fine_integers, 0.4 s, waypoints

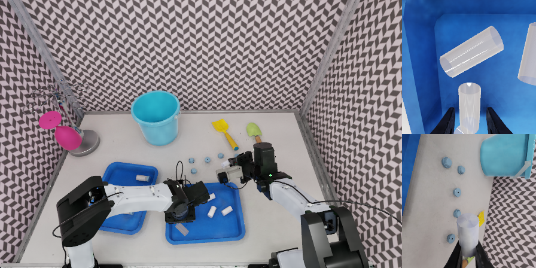R 359 -169 130, 64 52 -56, 54 21 82, 15. L 192 21 18, 17 3 -99, 8 -100 -1, 38. Camera -124 -63 881, 64 1 -77, 0 -100 -1
35854,-16871,12972,12782,21700,12555,1550,19231,2076,1814,-31072,-1260,-2676,3837

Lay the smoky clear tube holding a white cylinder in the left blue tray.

35838,-16874,12949,12776,21700,12564,1350,19174,2051,1799,-31099,-1240,-2603,1652
